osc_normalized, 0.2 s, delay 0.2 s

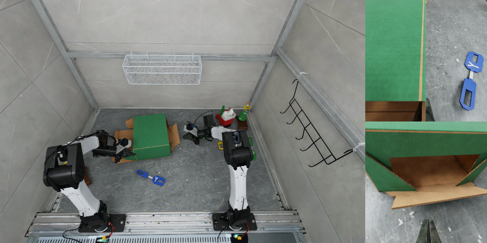R 441 -77 59, 9 90 -43, 99 -6 8, 0. L 313 207 83, 12 -87 -49, -99 -15 2, 2. Camera -124 -42 876, 65 -2 -76, -1 -100 2

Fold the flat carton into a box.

[-0.006, 0.034, -0.018, 0.000, 0.000, 0.000, 1.00, 0.000, 0.000, 0.000, 0.000, 0.000, 0.000, 1.00]
